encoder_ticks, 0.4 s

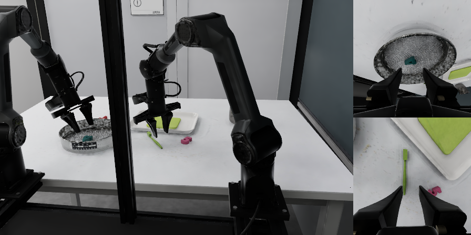R joints 46 116 -78 -4 52 9, 294 -31 48, 12 -7 -99, 62 -77 14, 34. L joints 5 107 -59 -28 60 -49, 291 236 59, -9 -39 -91, 90 -43 9, 52. Camera -580 -208 442, 92 13 -36, 13 -99 -1
2568,3367,1155,1999,2635,2155,34,2103,3261,1380,1726,2726,1489,52

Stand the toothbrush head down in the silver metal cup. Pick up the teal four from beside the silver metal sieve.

2547,3365,1155,2086,2650,2120,36,2108,3296,1367,1696,2768,1459,53
